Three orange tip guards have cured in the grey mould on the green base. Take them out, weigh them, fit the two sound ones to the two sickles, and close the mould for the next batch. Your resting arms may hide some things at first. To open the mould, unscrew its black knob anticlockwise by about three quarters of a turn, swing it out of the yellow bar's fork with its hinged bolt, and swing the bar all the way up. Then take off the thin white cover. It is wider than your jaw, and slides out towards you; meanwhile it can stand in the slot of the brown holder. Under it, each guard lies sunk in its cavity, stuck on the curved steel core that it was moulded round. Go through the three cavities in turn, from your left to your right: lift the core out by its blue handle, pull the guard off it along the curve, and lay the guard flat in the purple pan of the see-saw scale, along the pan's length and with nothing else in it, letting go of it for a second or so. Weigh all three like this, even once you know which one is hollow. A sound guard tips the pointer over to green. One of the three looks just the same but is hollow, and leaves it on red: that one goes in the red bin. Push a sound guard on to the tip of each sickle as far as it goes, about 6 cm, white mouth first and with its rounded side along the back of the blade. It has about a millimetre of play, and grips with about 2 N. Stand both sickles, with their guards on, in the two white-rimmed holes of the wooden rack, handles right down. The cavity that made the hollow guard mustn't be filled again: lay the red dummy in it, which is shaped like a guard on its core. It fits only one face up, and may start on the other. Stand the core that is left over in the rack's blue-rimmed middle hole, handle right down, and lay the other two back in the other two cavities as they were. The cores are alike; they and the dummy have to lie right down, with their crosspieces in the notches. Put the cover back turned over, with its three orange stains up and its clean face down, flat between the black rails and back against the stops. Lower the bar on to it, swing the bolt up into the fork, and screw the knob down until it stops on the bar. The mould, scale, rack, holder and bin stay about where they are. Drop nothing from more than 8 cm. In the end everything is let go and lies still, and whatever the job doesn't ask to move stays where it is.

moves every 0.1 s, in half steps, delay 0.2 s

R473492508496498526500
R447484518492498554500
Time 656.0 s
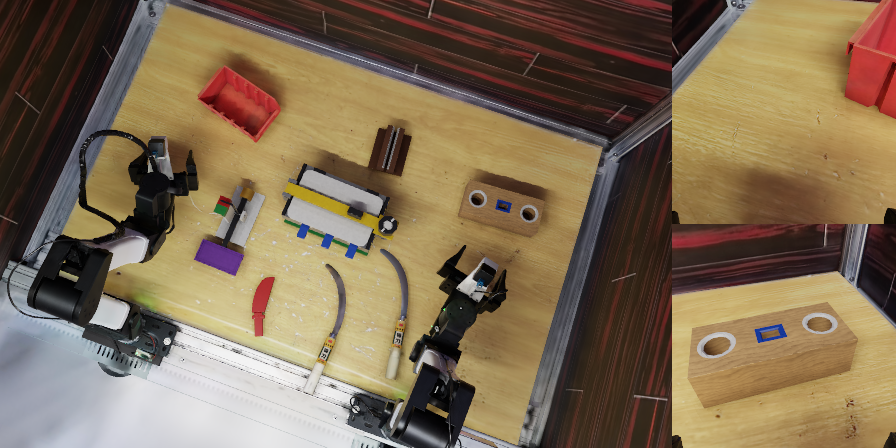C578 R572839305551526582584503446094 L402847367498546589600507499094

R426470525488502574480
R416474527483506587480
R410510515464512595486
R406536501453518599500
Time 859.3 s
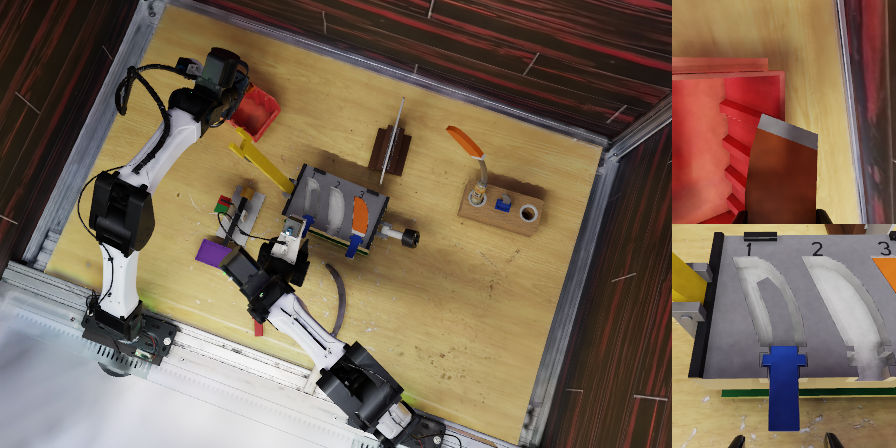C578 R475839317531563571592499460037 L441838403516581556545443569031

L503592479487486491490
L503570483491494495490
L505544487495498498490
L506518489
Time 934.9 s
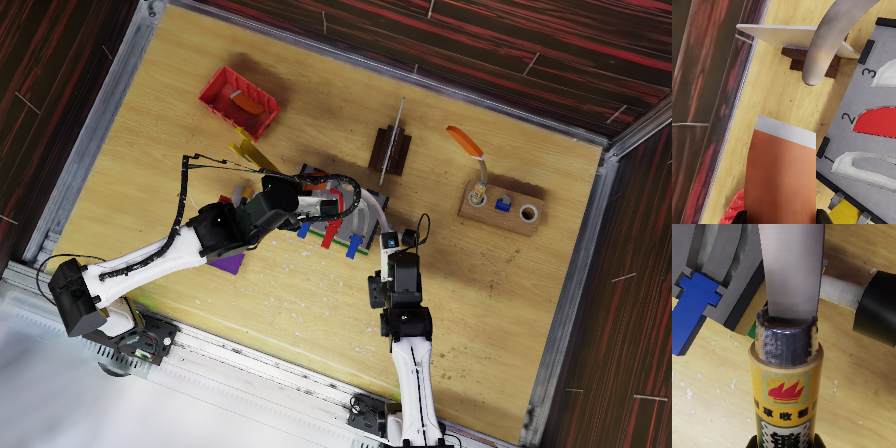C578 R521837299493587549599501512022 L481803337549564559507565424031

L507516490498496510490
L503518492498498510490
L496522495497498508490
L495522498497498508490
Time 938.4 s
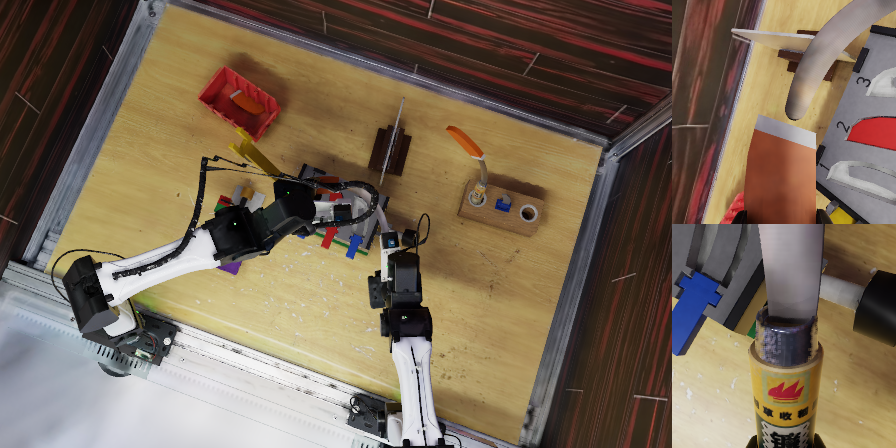C578 R521837299493587549599501512022 L485805335545566561505566425031

L507502497
L509502496502504504490
L511502495502506504490
L515502493502506504490
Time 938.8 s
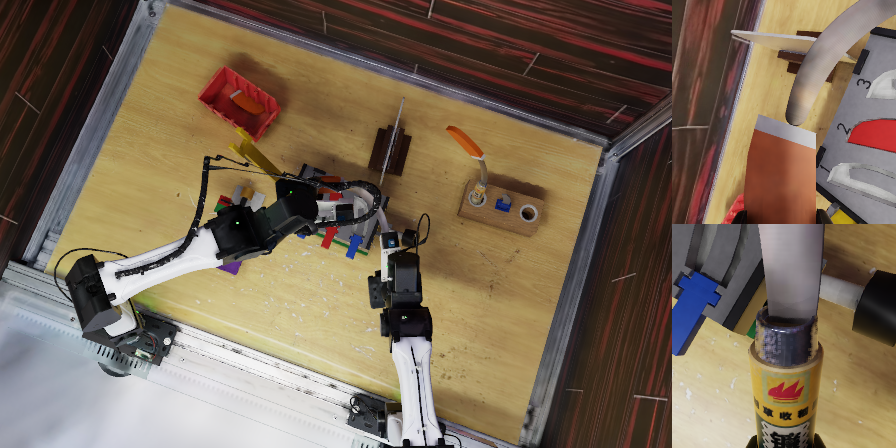C578 R521837299493587549599501512022 L486805335544566561505566425031

L512502492502506504490
L511502491501506502490
L509502491498506501490
L509502491498506501490
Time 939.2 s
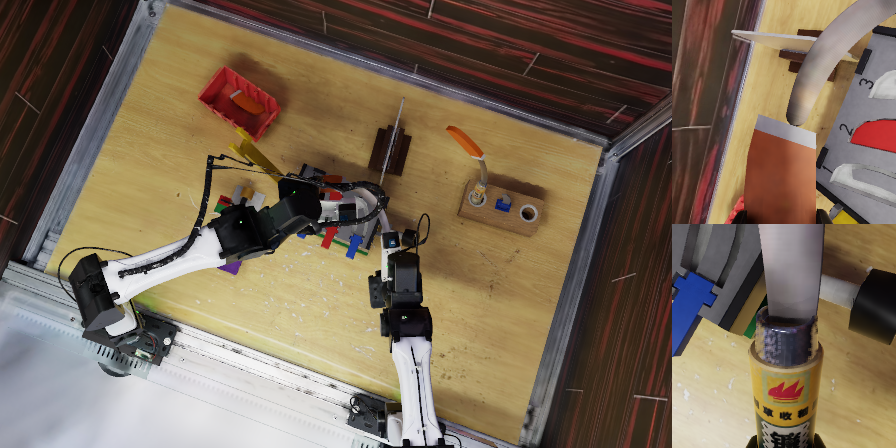C578 R521837299494587549599501511022 L487805336543566561504567426031

L509502491498506501490
L509502491500506500490
L509502491500506500490
L507502492
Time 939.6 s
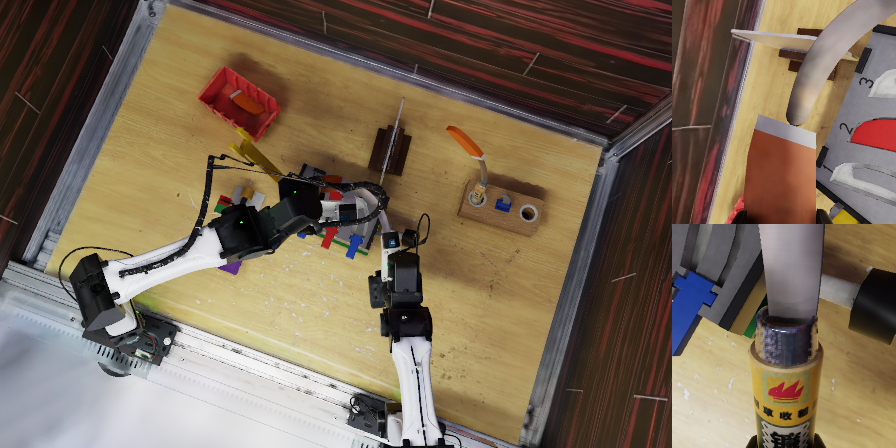C578 R521837299494587549599501511022 L487805336543566561503567426031

L507502492
L506502495
L506502495
L505502496
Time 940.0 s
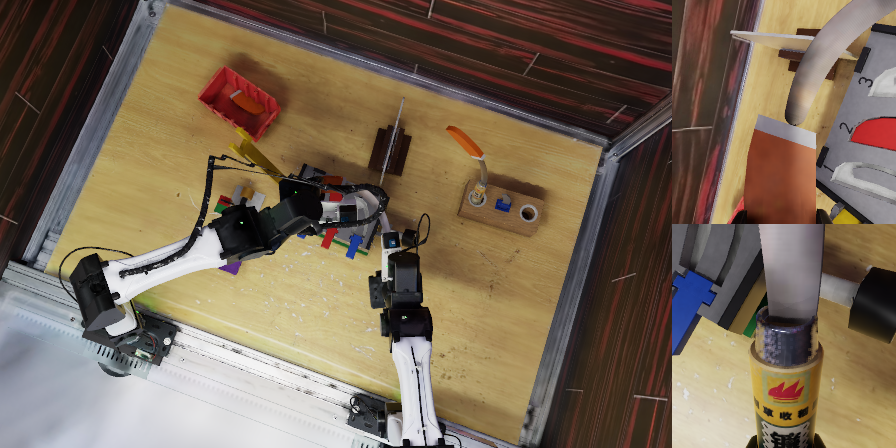C578 R521837298494587549599501511022 L487805335543566561502567426031

L505502496
L505502496
L505502496
L505502496
L505502496
L503504497
L503502497
L503502497
L503502497
L503502497
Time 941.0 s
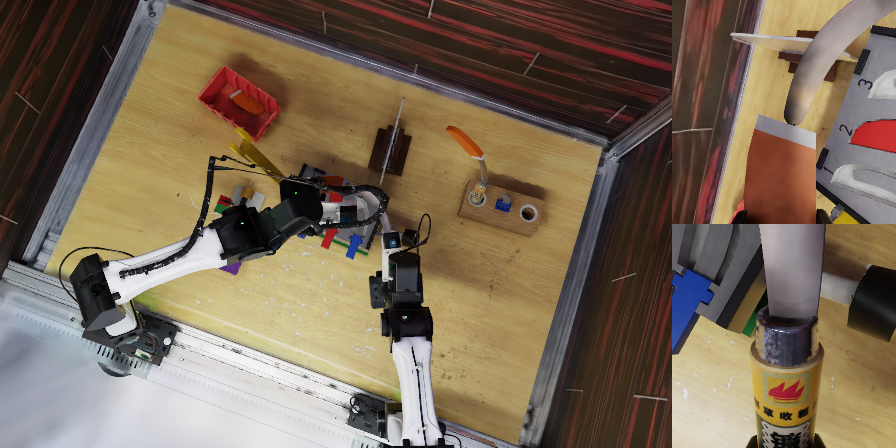C578 R521837298494587549599501511022 L487805335543566561502567426031

L503502497
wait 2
L499502498
L496504500
L493504503497500499490
L491504504
R497496503 L495500502
R498496505 L499498503
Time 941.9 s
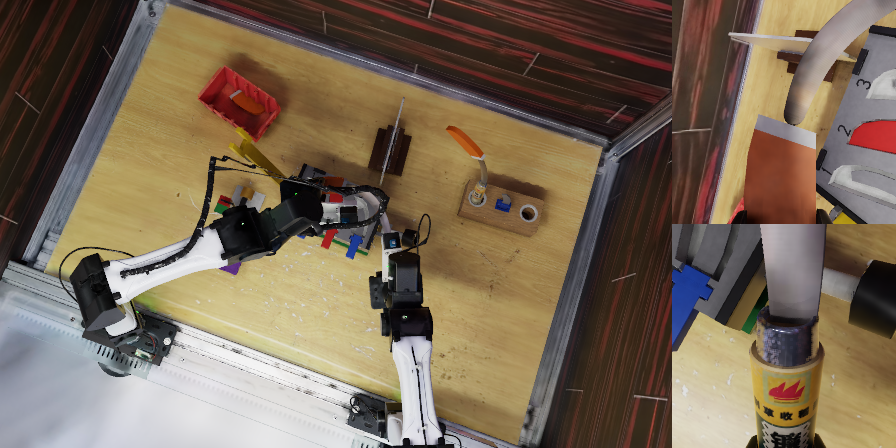C578 R521838298494588548599501511022 L487806335543566561502567426031

R498496505 L501496502498502501490
R498496505 L504496500
R498496505 L504496500
R498496505 L504496500
R498496505 L504496500
R498496505 L504496500
R498496505 L504496500
R498496505 L504498500
R497496503 L504498500
R498496505 L504498500
R497496503 L517500499
R497496503 L526504495
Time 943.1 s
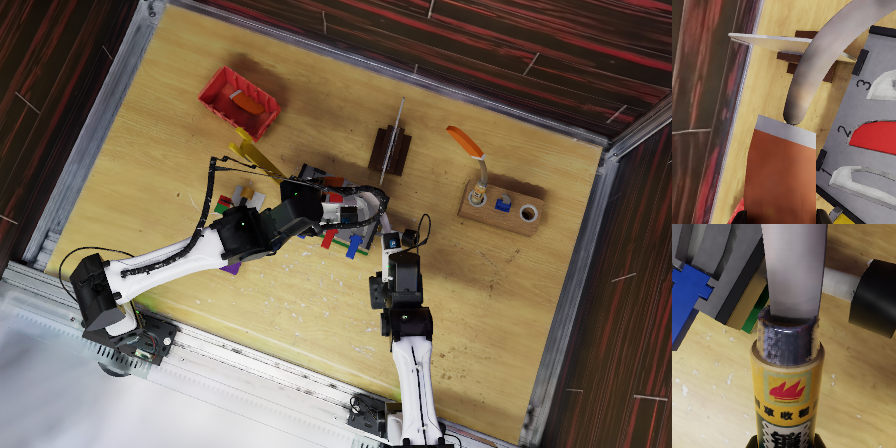C578 R521838298494588548599501511022 L487806335544566561502567426031

R497498503 L534506493
R496496502 L529506491
R495498502 L527508488
R492498502502494499490 L527506483
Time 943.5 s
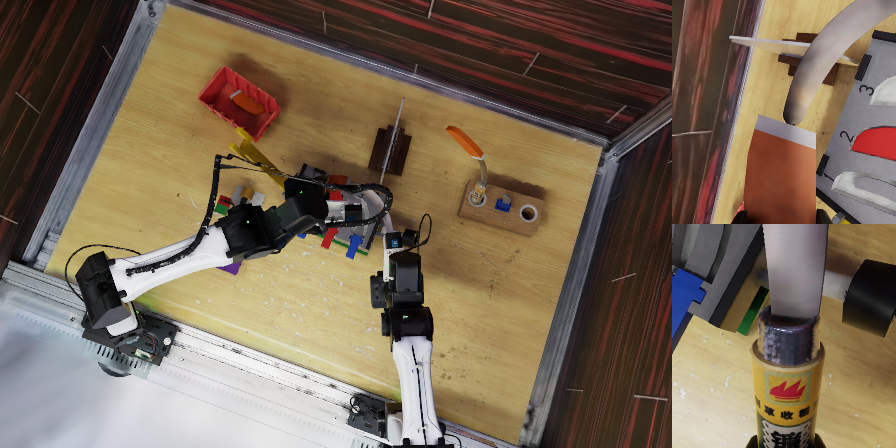C578 R522838298495587548600502508022 L489806336543566562502568426031

R490498502502492499490 L531506481
R490496502503492501490 L535508480497506499490
R488496503503490501490 L536508477497506499490
R487496501503490501490 L536508477497508497490
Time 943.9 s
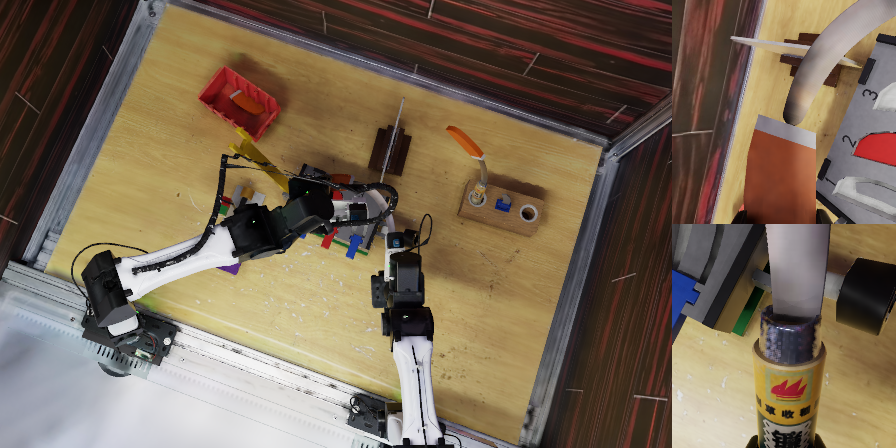C578 R523838298496587548600501506022 L491806337541566563502568427031

R486496502503488501490 L531508477495508498490
R484496503503488501490 L529508476495508498490
R484496503503488501490 L528508474495508498490
R484496503503488501490 L526508475497510497490
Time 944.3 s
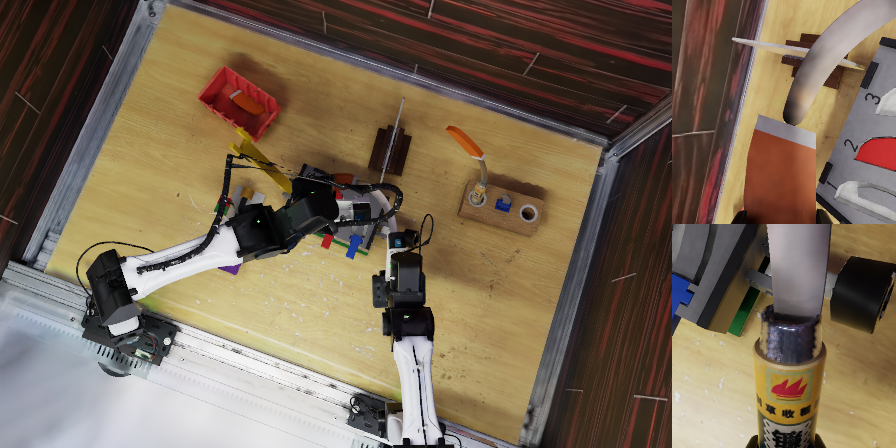C578 R523838298496588548600501505022 L492806337541566563503569427031

R484496503503488501490 L526508475496510495490
R484496503503488501490 L528506474496510495490
R484496503503488501490 L528508474494510496490
R484496503503488501490 L526508475494510496490
R484496503503488501490 L506502480496510495490
R484496503503488501490 L484498485494510496490
R484496503503488501490 L468494488494510496490
R484496503503488501490 L460486494496508495490
R489498501502494499490 L459478501498506496490
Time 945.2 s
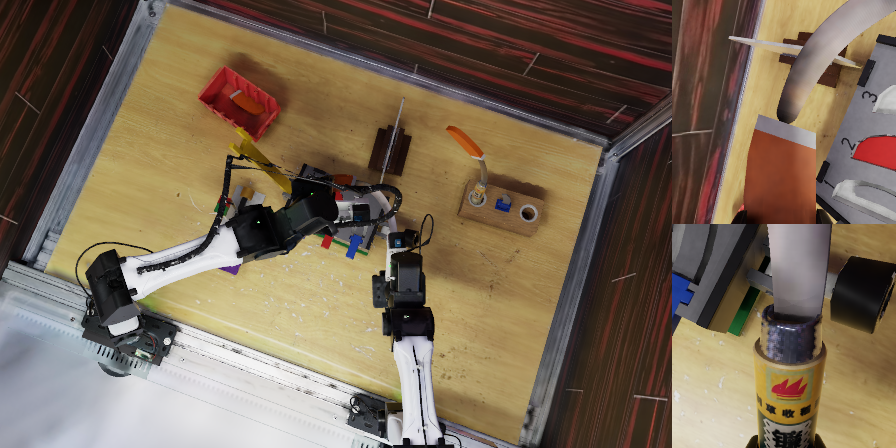C578 R523838298496587548600501507022 L491807336541567563502568427031

L468480506
R508504494497506499490 L467482510
R514506492496510500490 L463486515
R514506492496510500490 L459484516
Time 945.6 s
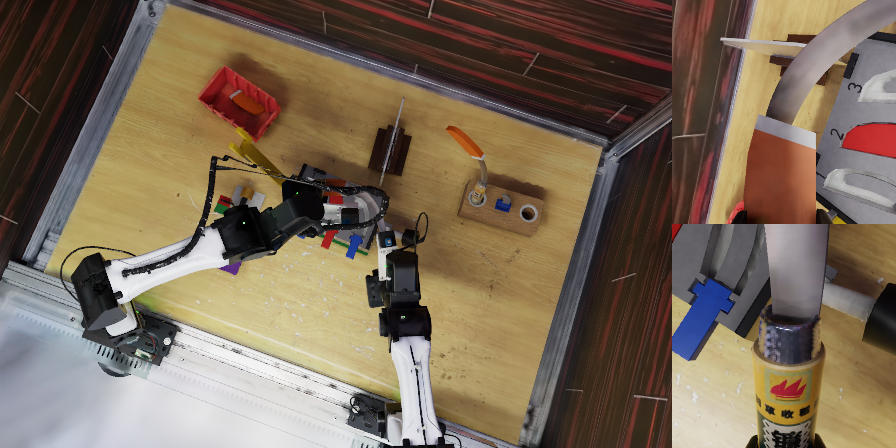C578 R519837300491586551599502515022 L488806335545567559500566425031

R514506492496510500490 L455482516
R514506492496510500490 L451480518503496503490
R514506492496510500490 L446480520504494505490
R512506492495508498490 L444480521505492506490
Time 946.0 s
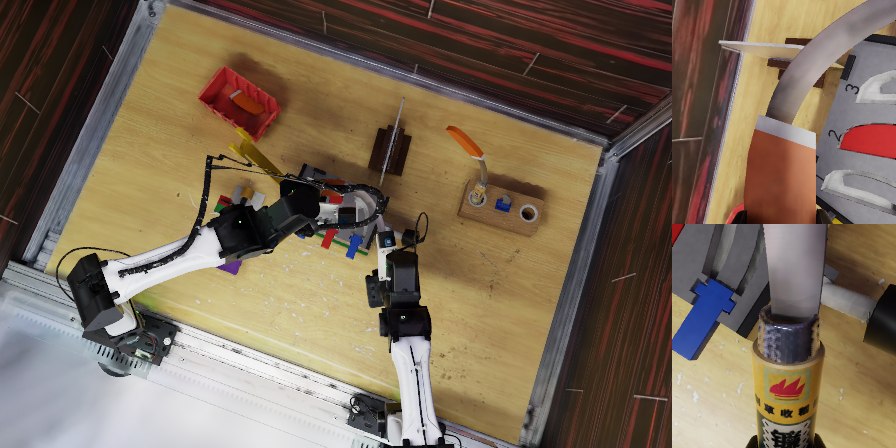C578 R519837300491586551599502516022 L488807335547567557500565424031

R511508491495508498490 L446482520505492506490
R512508492495508498490 L449486519506492508490
R512508492495508498490 L449486519506490508490
R512508492495508498490 L450484521506490508490
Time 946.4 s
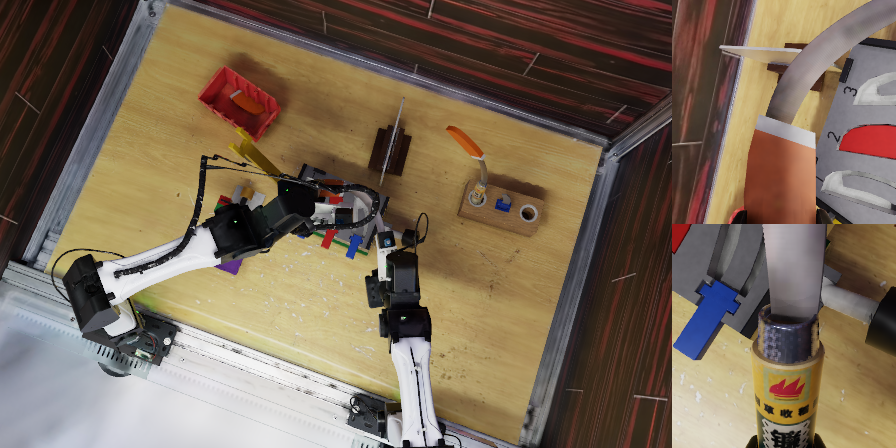C578 R519836300490585551599502516022 L487806334550567556499565424031

R510508493495508498490 L448484521506490508490
R508508494495508498490 L451486522506488508490
R510508493495508498490 L457488522506488508490
R512508492495508498490 L465494525506486508490
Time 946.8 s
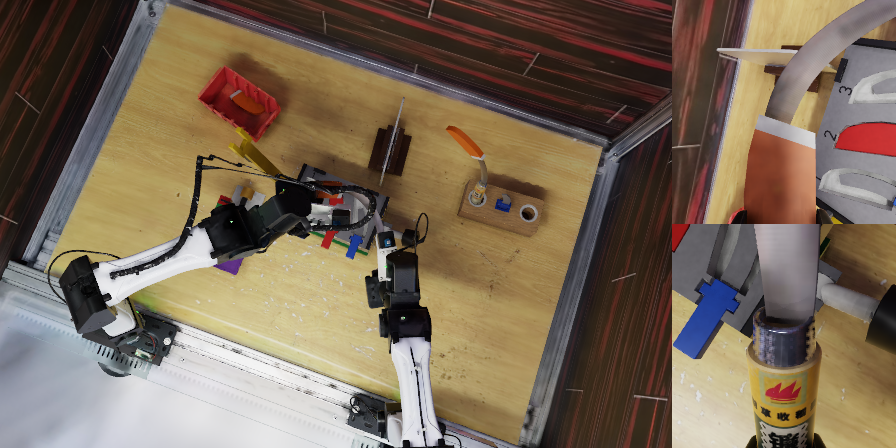C578 R519836299490585551599502516022 L486805333551567554498564423031

R516510491493510499490 L470496525505486506490
R516510491492510497490 L471496524505486506490
R516510491492510497490 L471496524505486506490
R516510491492510497490 L489500520505484506490
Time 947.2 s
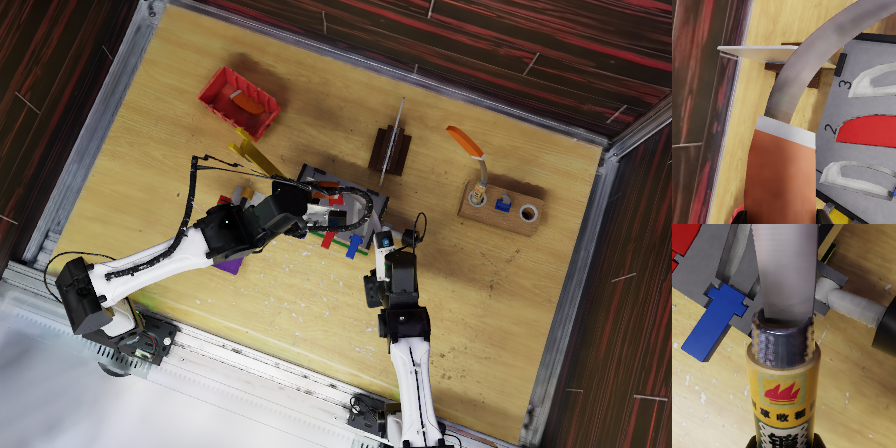C578 R518836300489585551598503517022 L485804333551567554496564423031

R516510491495510498490 L503502516504484505490
R516508493495508498490 L514504516506484504490
L534504507504488498490
R487500501502488499490 L542512505501490497490
R486500502502488499490 L547514501500496500490
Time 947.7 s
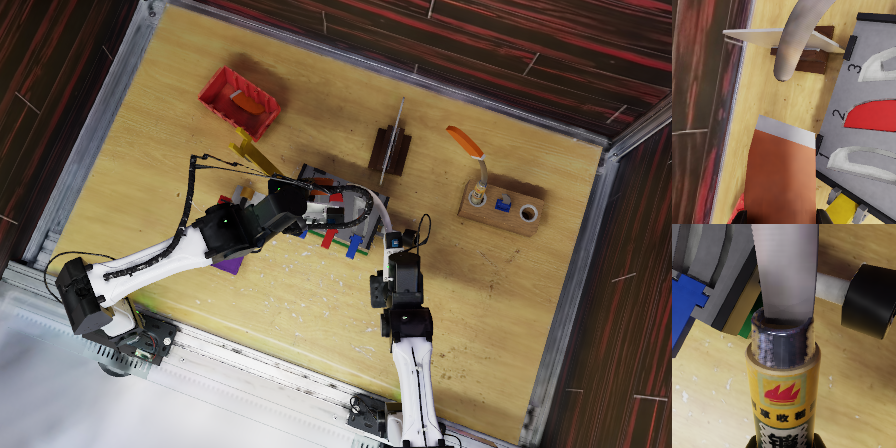C578 R522837298495587549600502507022 L482804335546568558498566425031

R486500504502488499490 L546512499499502503490
R490500502502490499490 L544508500500504504490
R490500502503492501490 L544510500501508506490
R491500504501494502490 L545514497502510508490
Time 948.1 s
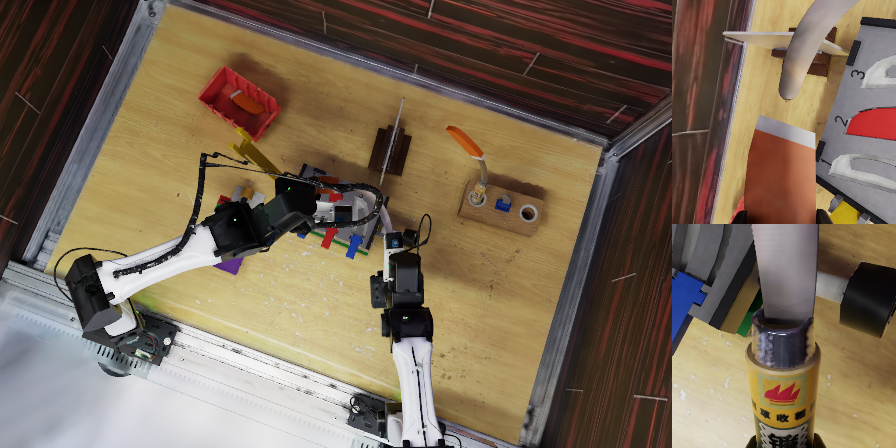C578 R522837298495587549600501508022 L485804335544568558497566425031

R493500503 L540518495501508506490
R495500502 L534518493499506503490
R496500502 L532516492
L532512492
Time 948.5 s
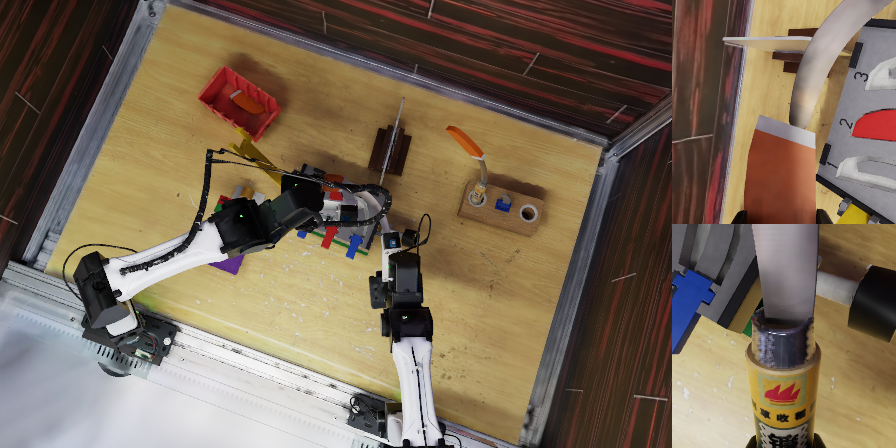C578 R521837298493587549599501511022 L487804336543569558492566426031

L532512494
L532512494
L529510496
L521506497
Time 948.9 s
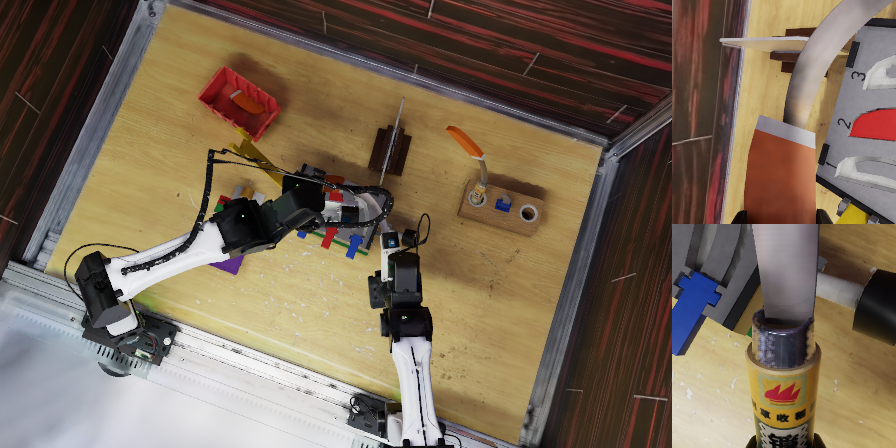C578 R521837299493587549599502512022 L488804336543570557491566426031

L518502496
R498496501 L515500495
R497494503 L514498496
R497494503 L511498495
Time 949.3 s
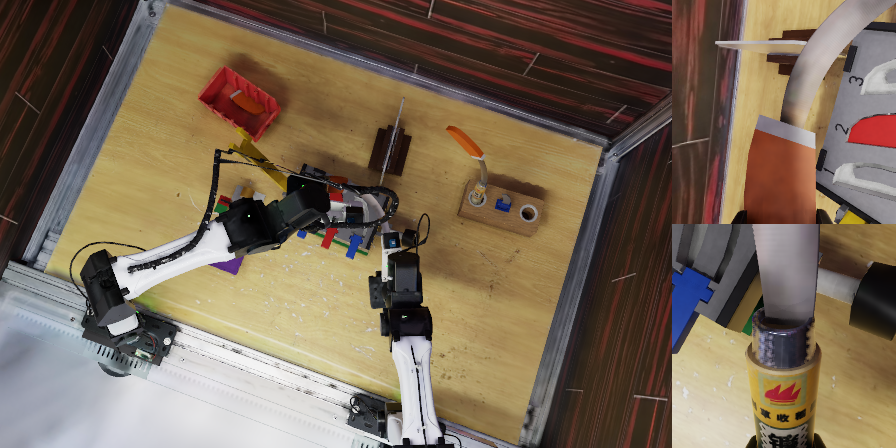C578 R521838298494587548599501510022 L489806336542570557491566426031

R495494504 L511496495
R495494504 L509496496
R495494504 L509496496
R495494504 L507498497
R495496502 L507498497
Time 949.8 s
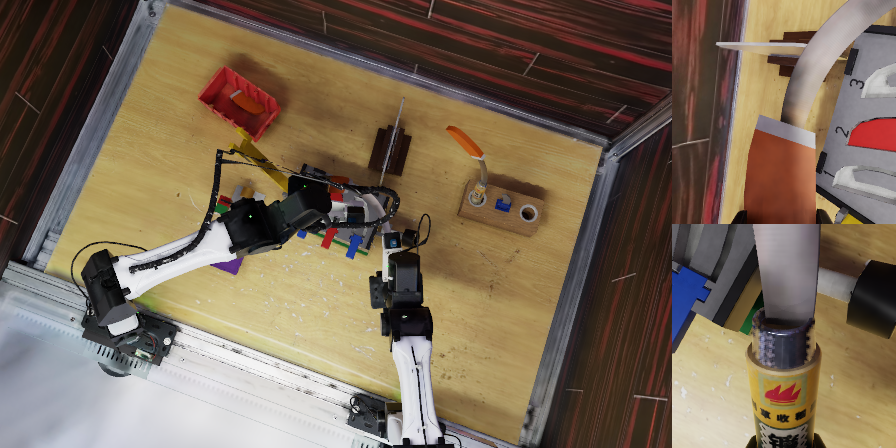C578 R522838298494587548600501510022 L490806336542570557491566426031

R495494502 L505498496
R495496502 L503500497
R495496504 L503500497
R495494504
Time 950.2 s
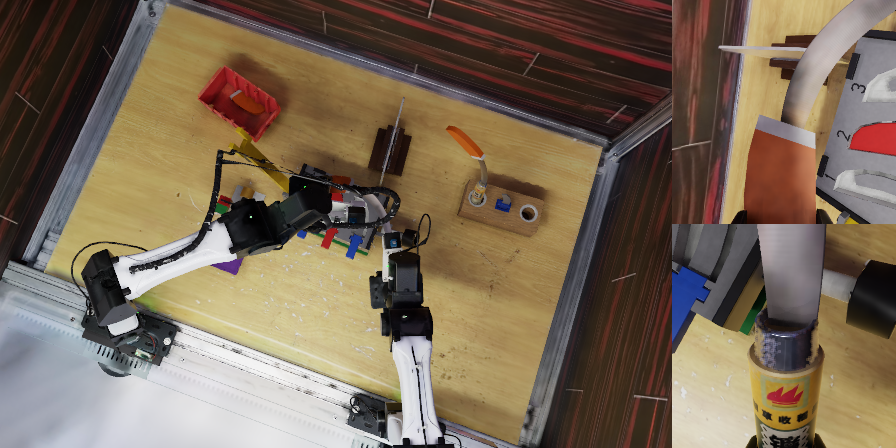C578 R522838298494587548600501510022 L491805336543569558492567426031

R495496502
R495496504
R495496504
R497496503
R497496503 L500500496500498504490
R497496503 L500500496502494510490
R497496503 L499498494506490513490
R496496502 L497500493507488516490
R496496502 L495502494508490512490
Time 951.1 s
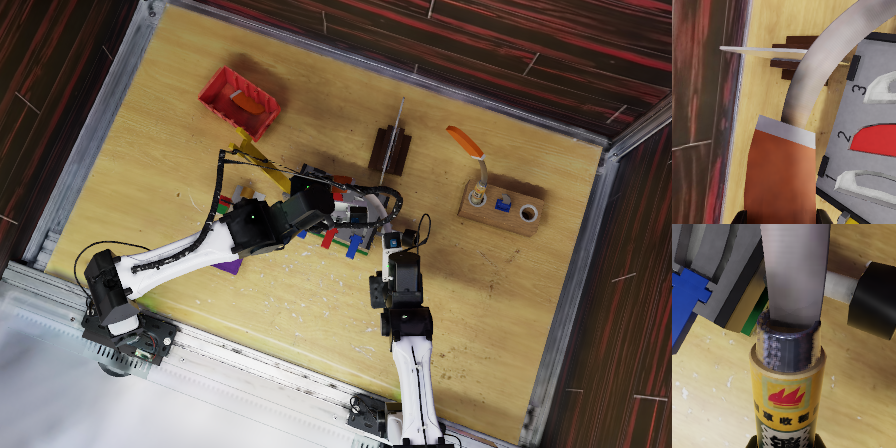C578 R522838298494587548600502510022 L491805336542570558492567426031

R496496502 L494506496505494511490
R496496502 L493510499503496507490
R496496502 L494512501502496508490
R498496501 L492512502503496507490
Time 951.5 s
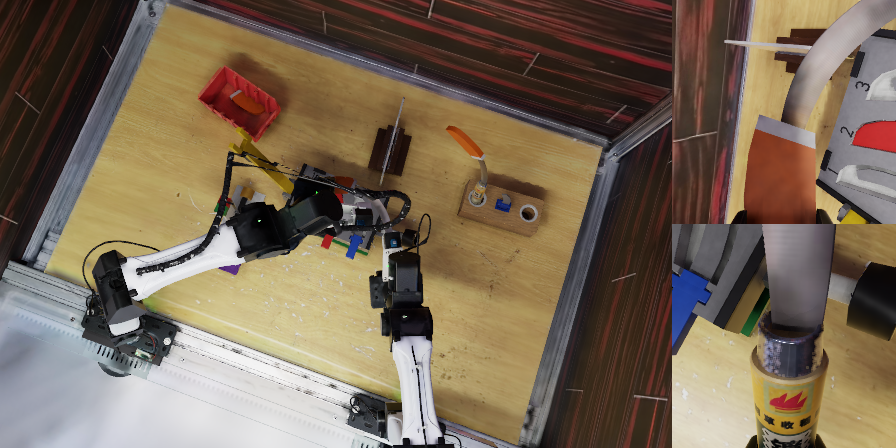C578 R522838298494587548600502510022 L492803335538570561492568427031

R498496501 L494512501503496507490
R496496502 L492512502503498507490
R498496501 L492512502503498507490
R496496502 L492512502495500504490
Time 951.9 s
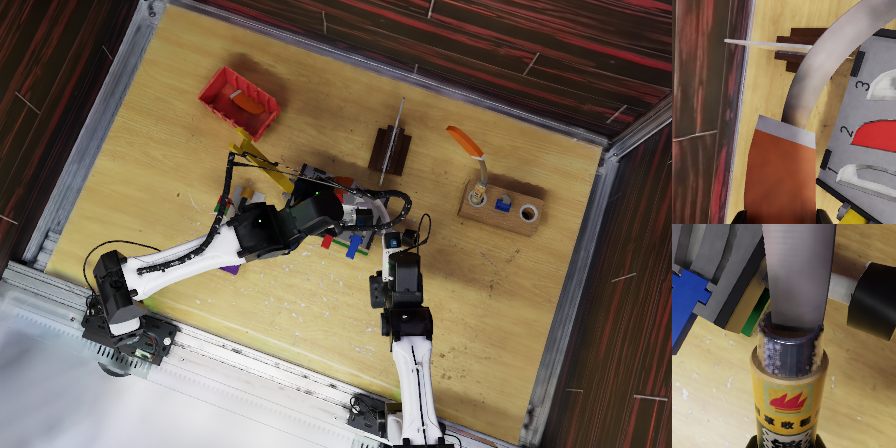C578 R522838298494587548600502510022 L492803335538570561493568427031

R496496502 L493510499490500502490
R498496501 L493508499485502500490
L492506497479504498490
L495508498481506498490
L493506499487504500490
R506500499 L484506509493498503490
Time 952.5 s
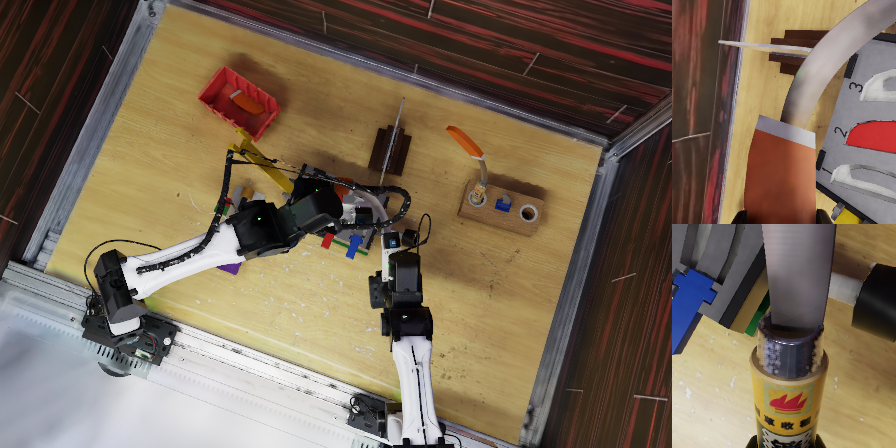C578 R521838298492587549599503512022 L492803334539572557492564424031

R513502499498508496490 L478504519498494505490
R514502498498510496490 L474504521501492506490
R513502499498508496490 L472502521501492506490
R513502499498508496490 L474502521501492506490
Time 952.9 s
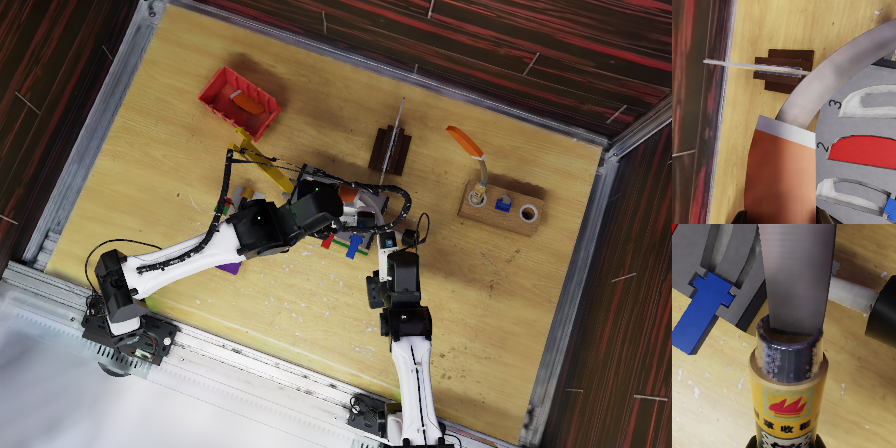C578 R519837299490587549599503515023 L494803331543574552490561421031

R512502497499508498490 L477502517501492506490
R512504497499508498490 L476502515501492506490
R510504498499508498490 L478502514501492506490
R510504498497508499490 L480504514502494505490
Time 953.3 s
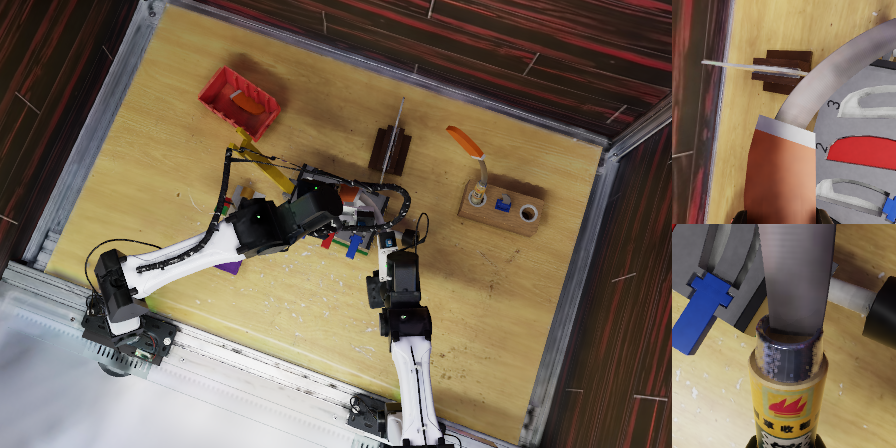C578 R520837299491586549599502515023 L494803331544574551490560421031

R509506496497506499490 L483502512502494505490
R509506496497506499490 L486500508504496505490
R506506495497506499490 L488500508504496505490
R506506495497506499490 L488500508503496503490
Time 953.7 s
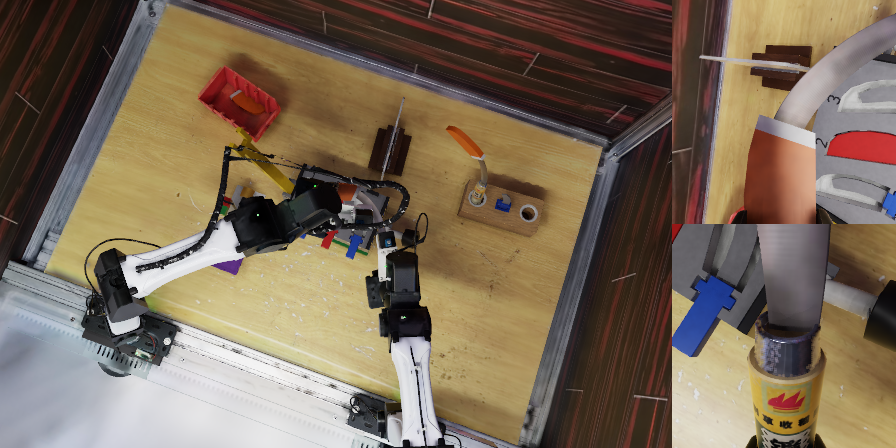C578 R519837299491586550599502515022 L493804332543575551490559420031

R506506495497506499490 L490500507503496503490
R505506496 L491500504
R505506496 L495500502
R502506495 L496500500
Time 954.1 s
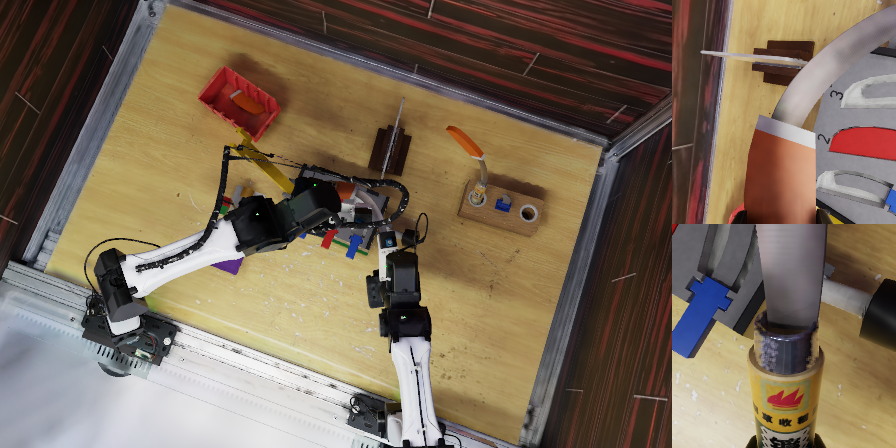C578 R520837299492586550599502514022 L492804333541575552491560420031

R502506495
R502506495
R502506495
R503506497
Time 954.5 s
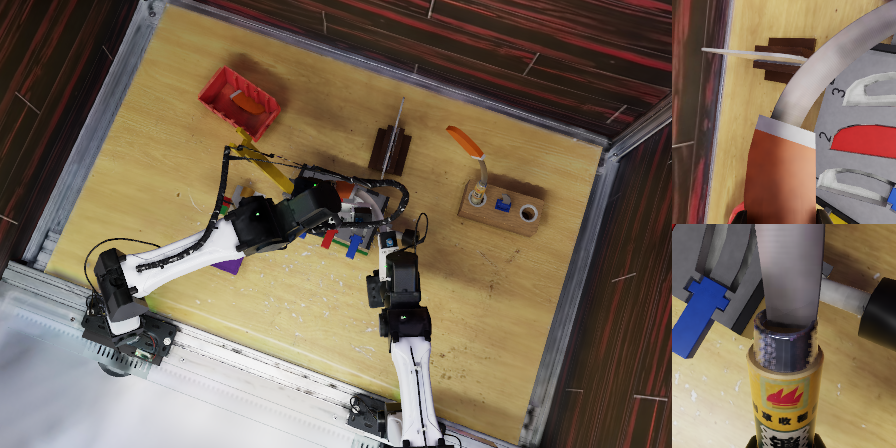C578 R520837299492586550599502513022 L492804333541575552491560421031

R503504497 L497496499
R501504497 L497496499
R501504497 L497494499
R501502497 L497494499
L498494501
L500494500
L500494500
L502496499
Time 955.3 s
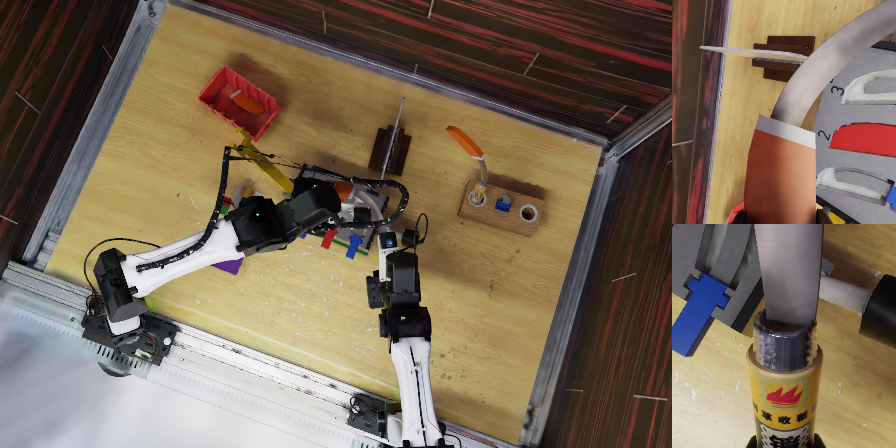C578 R520837299492586550599502513022 L492805333540575552491560421031

L502496499
L510500502497510499490
L519504502496518500490
R496500502501498502490 L531504497495524502490
R491496504501494502490 L544504491493528503490
R485494507503488503490 L558508482491532504490
R482492508503486503490 L568520476489536505490
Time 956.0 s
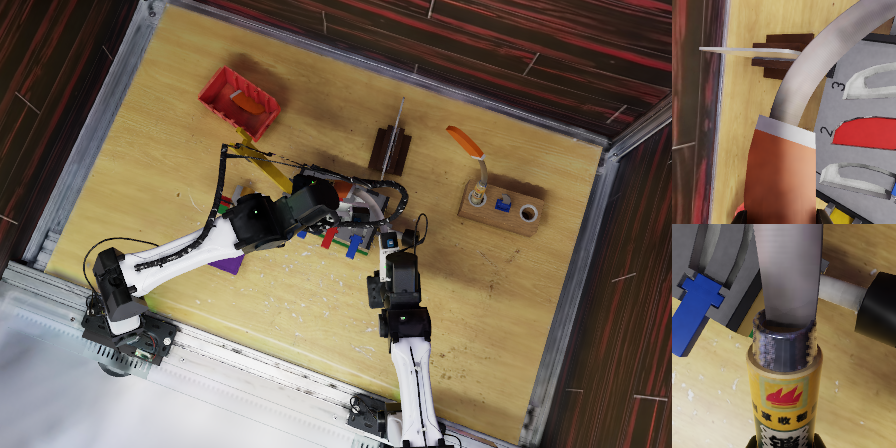C578 R520837299493586550599501511022 L491804334540576551486560421031

R479494507503482503490 L565522473490534502490
R477492508505480502490 L565526468488536503490
R478490510505478502490 L564528466486536504490
R476490511505478502490 L566530466486538504490
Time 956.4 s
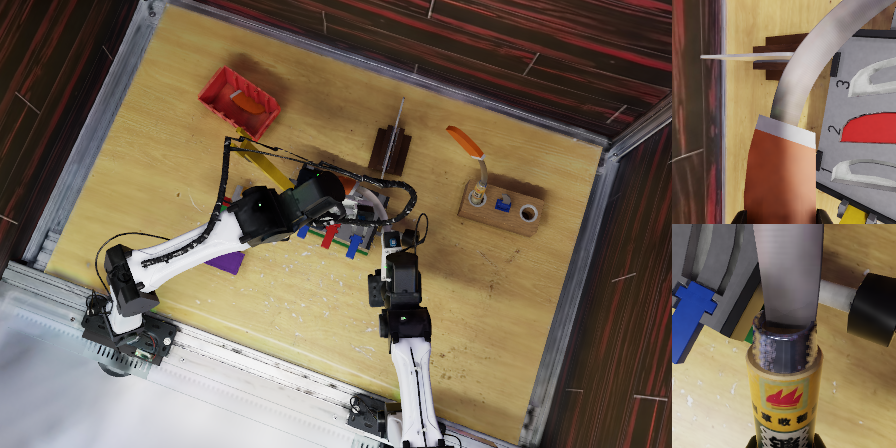C578 R521837299494586551600502508022 L493802335539578550478560423031

R477488513507478501490 L567534463486540508490
R475488513508478503490 L567538459485544511490
R475488513508478503490 L564540458486540508490
R474486514507476501490 L559546456484536507490
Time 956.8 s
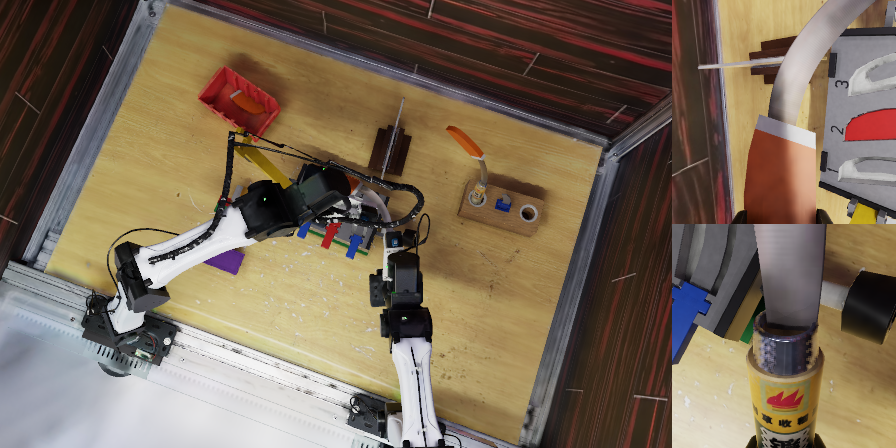C578 R522837299495586551600502506022 L495801336538580547470559425031

R472486515509474500490 L556548455483534506490
R472486515509474500490 L556546455482532504490
R473486517509474500490 L554548455481528502490
R474486516509476500490 L554548455481526498490
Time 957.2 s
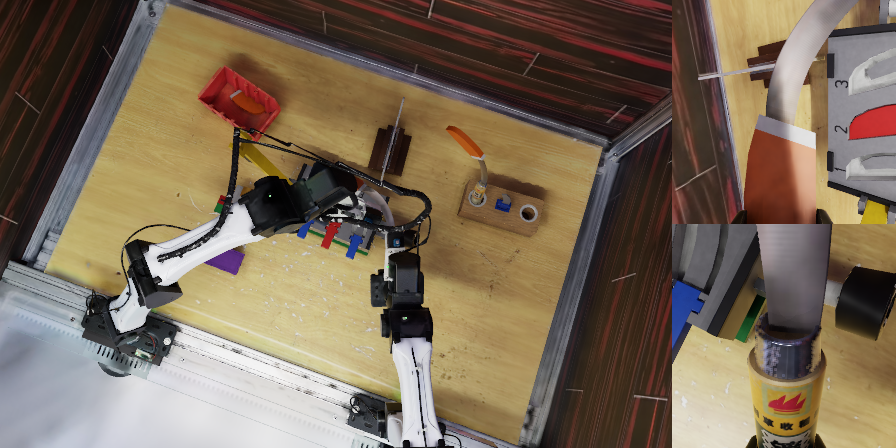C578 R522837299496586550600502505022 L496801336537581545462558428031

R476486515509478500490 L559550456480526496490
R476486515510480502490 L562550457480526496490
R479484516510482502490 L563548456481524493490
R479484516510482502490 L563546456481524493490
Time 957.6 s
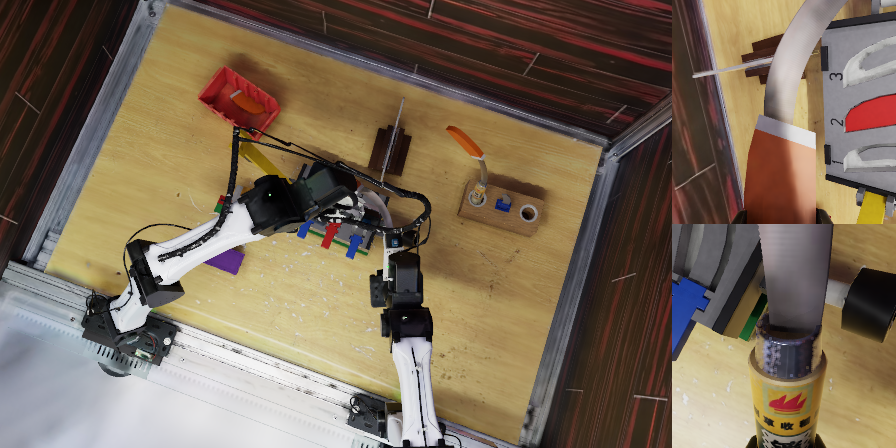C578 R522837299495587550600502508022 L495801336535582545459556428031

R479484516510484502490 L564546458481524491490
R479484516510484502490 L564544458481524491490
R479484516510484502490 L564544458481522491490
R479484516510484502490 L564544458481522491490
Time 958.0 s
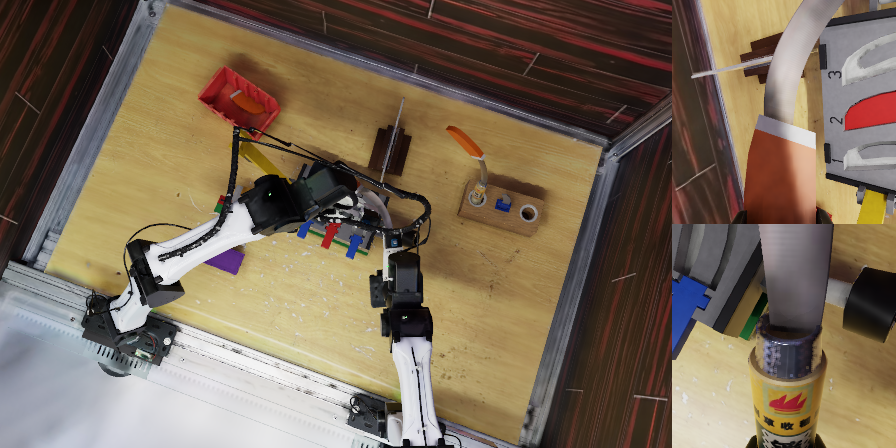C578 R522837299494587550600502508022 L495801336534583545458556429031

R481484515510484502490 L566544457480522489490
R481482515510484502490 L566544457480522489490
R479482516510486502490 L566544457480522489490
R482486513508486503490 L553540463481510482490
R484488509505490502490 L541538468482500475490
R489490509505490502490 L528530474484490465490
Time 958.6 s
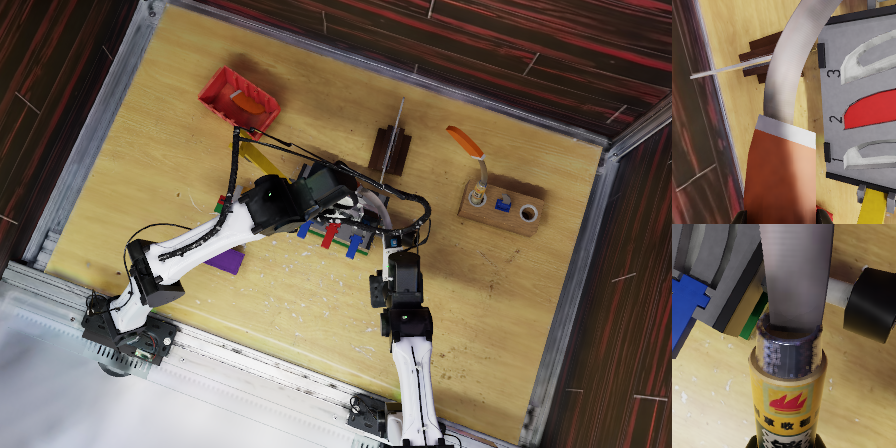C578 R522838299494587549600501509022 L495802336534583544457556429031

R491484513508496503490 L522510481488484459490
R492482517511500506490 L533502485490490463490
R498484514509504505490 L532494492491488467490
R504488509506508504490 L525492497494488468490
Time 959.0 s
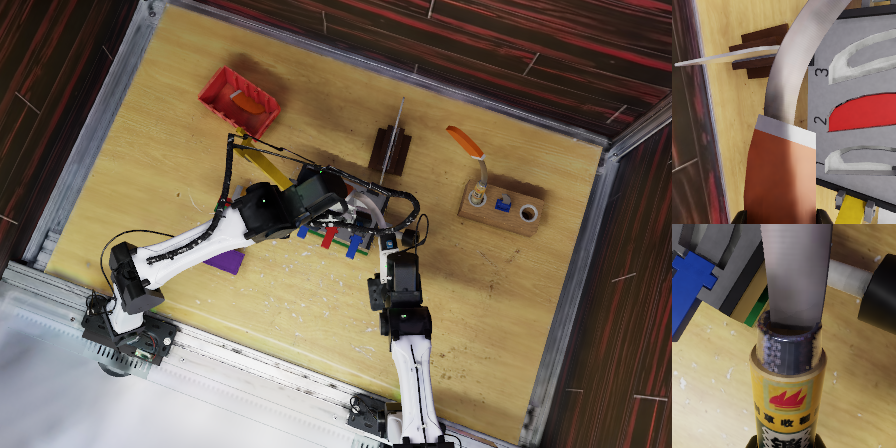C578 R521839297493588547599500515022 L491806335536582545467556424031

R505492502502510504490 L516492497495486469490
R507494501502510504490 L516488497494490472490
R509494500502512504490 L521486497496494477490
R511494499502512504490 L525488497496498482490
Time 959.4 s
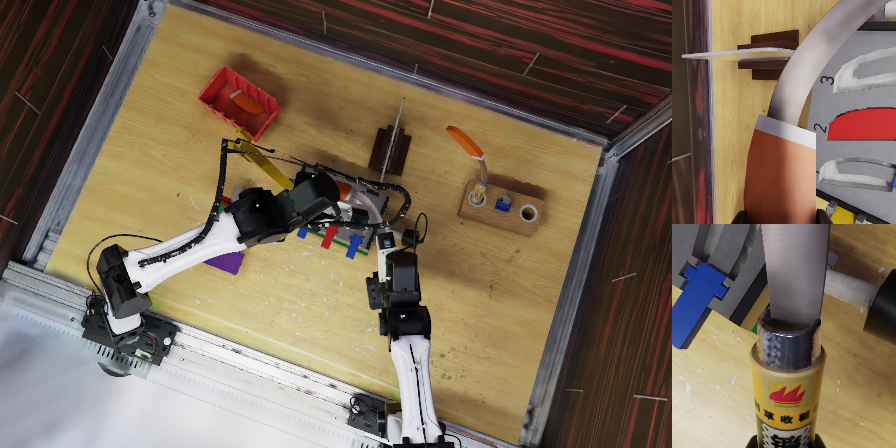C578 R520838298492587548599500516022 L491807334540579547478558421031

R510496498499512503490 L531490495496504486490
R512496497499512503490 L532490494498510490490
R512496497499512503490 L536490492497512493490
R512496497499512503490 L541490492498516495490
